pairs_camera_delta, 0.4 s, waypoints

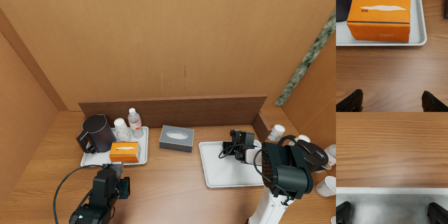R 352 187 917, -2 -2 100, 100 -4 2, 69. L -195 276 662, -1 -3 100, 100 -4 0, 54. Camera 820, -2 -69 -73

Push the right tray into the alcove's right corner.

R: position x=+3 y=-48 z=+54 rotation rx=+6.9 ry=+0.0 rz=+0.1 grip=+1 | L: position x=+0 y=+0 z=+0 rotation rx=+0.0 ry=+0.0 rz=+0.1 grip=+1
